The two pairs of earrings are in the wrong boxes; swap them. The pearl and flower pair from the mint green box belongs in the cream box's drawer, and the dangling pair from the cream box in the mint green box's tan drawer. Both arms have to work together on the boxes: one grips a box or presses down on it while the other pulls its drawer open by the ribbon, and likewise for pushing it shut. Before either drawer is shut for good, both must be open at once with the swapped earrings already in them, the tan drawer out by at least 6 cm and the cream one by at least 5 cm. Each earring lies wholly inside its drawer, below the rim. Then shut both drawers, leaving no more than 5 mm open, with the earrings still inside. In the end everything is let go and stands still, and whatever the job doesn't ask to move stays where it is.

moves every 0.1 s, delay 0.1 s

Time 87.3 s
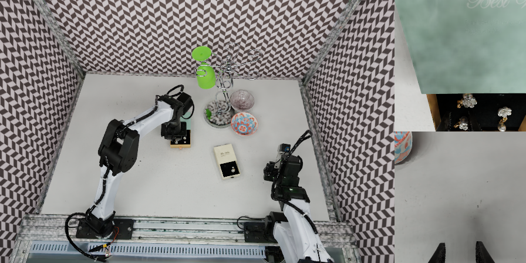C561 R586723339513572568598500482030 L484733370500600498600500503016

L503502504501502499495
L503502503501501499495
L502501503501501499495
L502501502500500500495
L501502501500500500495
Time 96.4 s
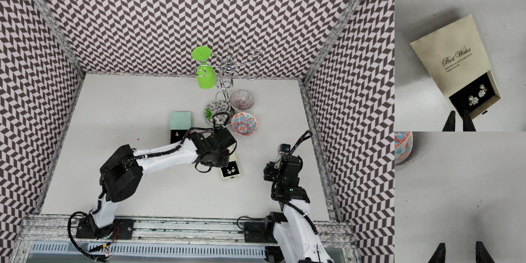C561 R584721339511569571599500485030 L531721342538590520591467473010

R465502477500491502500 L508467519521526485500
R465514472495493501500 L509468518521527485500
R467521470492494501500 L509469518521527485500
R471523471491496499500 L510471517520527485500
R477526473491498497500 L510471516520527485500
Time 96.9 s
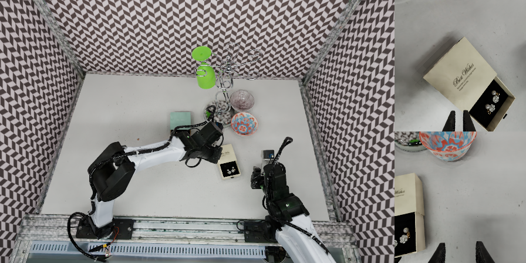C561 R565719331493567574600504506030 L528721350551583523577468445010

R489522481493501496500 L512470511517522487500
R489520484495501496500 L512478509517522487500
R484516486498501497500 L513486507517523488500
R473517486499497498500 L515499507513519490500
R471518489500496499500 L518509508509514492500
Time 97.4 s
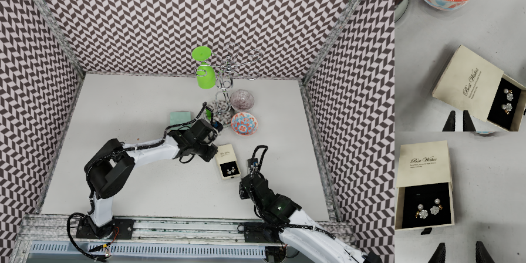C561 R554725324487572568599502516030 L527723353560577521562471427010

R477516497502499501500 L519511506506509493500
R479512502504500503500 L516513502504507494500
R486509508504501503500 L509509498501505496500
R491508512504502502500 L501517492498504501500
R495505515504502502500 L492527486494503506500
